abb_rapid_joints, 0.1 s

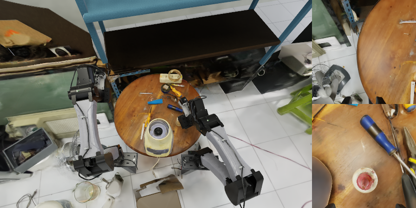R joints 21 51 45 -52 -4 -6, 208 -130 147, 44 26 -86, 48 -87 -1, 60. L joints 14 69 84 -76 8 13, 259 278 275, 49 0 -87, 0 -100 0, 26. Camera -138 6 958, 46 2 -89, 3 -100 -1
T_ROB_R: MoveAbsJ [21.3,51.2,44.6,-52.3,-3.5,-6.0], vmax, fine, tool0;
T_ROB_R: g_MoveTo 60.5;
T_ROB_L: MoveAbsJ [14.5,68.6,84.2,-76.4,7.6,12.6], vmax, fine, tool0;
T_ROB_L: g_MoveTo 25.8;

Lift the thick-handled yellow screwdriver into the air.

T_ROB_R: MoveAbsJ [8.3,61.2,55.9,-55.7,-16.7,-21.3], vmax, fine, tool0;
T_ROB_R: g_MoveTo 61.9;
T_ROB_L: g_MoveTo 26.3;
